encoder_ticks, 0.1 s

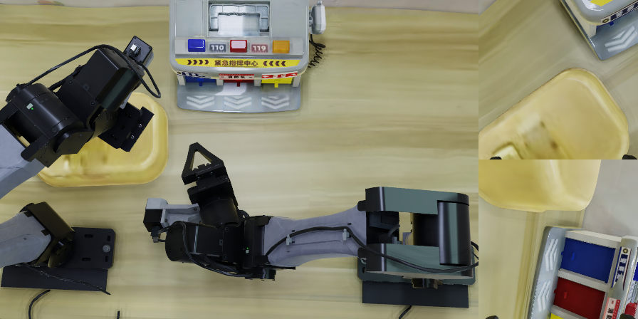R joints 90 102 49 3 58 -47, 138 63 86, 84 34 -42, 38 19 91, 77. L joints -42 61 61 -66 -14 -6, 206 190 187, 45 -6 -89, -49 -85 -19, 78. Camera -87 -10 1053, 24 1 -97, 4 -100 0
3071,3208,2605,2085,2706,1515,77,1575,2747,2741,1297,1890,1978,78

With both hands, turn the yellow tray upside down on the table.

3083,3177,2589,2097,2722,1520,77,1575,2746,2741,1297,1890,1978,78
